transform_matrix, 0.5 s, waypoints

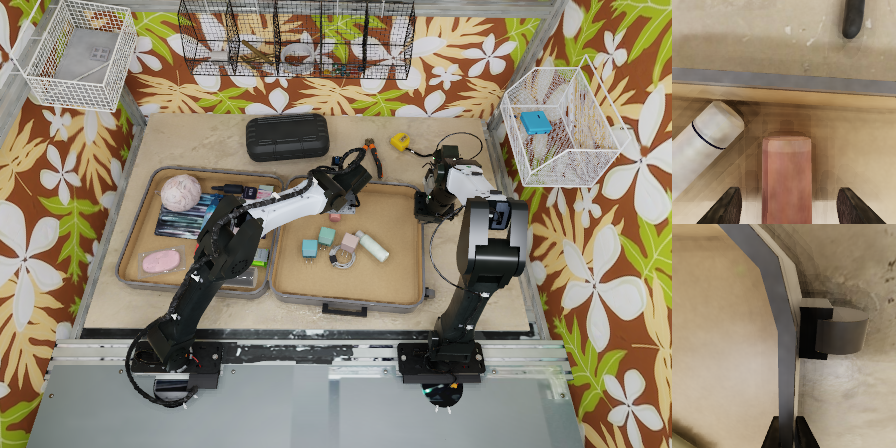R 354 -294 52, 7 15 -99, -8 -98 -15, 9. L 414 -60 46, 51 -3 -86, -3 -100 1, 58. Camera -150 -43 958, 47 -2 -88, 0 -100 2
right matrix: 0.994 -0.083 0.069 0.354 -0.092 -0.985 0.147 -0.294 0.055 -0.152 -0.987 0.052; gripper: 0.009
left matrix: 0.859 -0.030 0.512 0.414 -0.019 -0.999 -0.026 -0.060 0.512 0.013 -0.859 0.046; gripper: 0.058

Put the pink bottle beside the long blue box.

right gripper: 0.005
left matrix: 0.870 -0.031 0.492 0.412 -0.028 -1.000 -0.015 -0.059 0.492 -0.001 -0.870 0.027; gripper: 0.059
